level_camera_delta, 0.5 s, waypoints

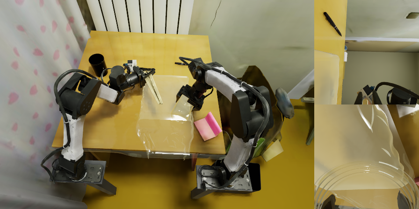R 130 762 453, -32 94 -5, 84 26 -48, 76. L -23 710 616, 86 2 50, 1 -100 3, 10. Camera 841, 0 86 51, 100 0 0

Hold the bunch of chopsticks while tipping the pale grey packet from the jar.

R474481455522454495482 L500500500500500500490
